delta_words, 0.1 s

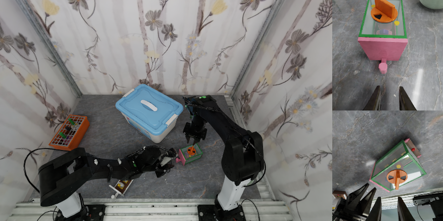R 129 663 343, -11 97 -20, 93 3 -37, 23. L 27 757 267, 73 63 26, 37 -4 -93, 28. Camera 803, 0 77 63, 100 -1 0

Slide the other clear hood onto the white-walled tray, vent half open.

R right 9 down 1 away 33 tipaway 4 ccw 2 tipright 2 open 1 L left 5 up 50 near 13 tipnear 2 ccw 4 tipright 2 open 1
